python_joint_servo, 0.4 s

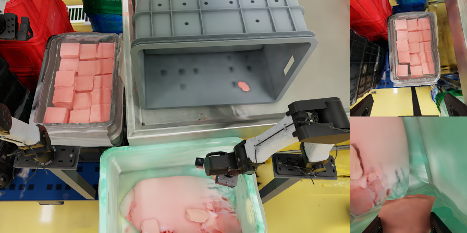R joints 98 106 39 -17 7 18, -17 -167 -97, 11 13 -99, 98 -19 8, 58. L joints 13 75 97 -83 6 11, 270 486 277, 48 1 -88, 1 -100 -1, 95. Camera -317 7 938, 45 0 -89, 3 -100 2
right.servo_j([1.713, 1.844, 0.683, -0.294, 0.128, 0.312])
right.gripper.move(0.058)
left.servo_j([0.232, 1.317, 1.689, -1.455, 0.102, 0.197])
left.gripper.move(0.095)

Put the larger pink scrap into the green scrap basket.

right.servo_j([1.742, 2.087, 0.800, -0.083, 0.090, 0.187])
right.gripper.move(0.051)
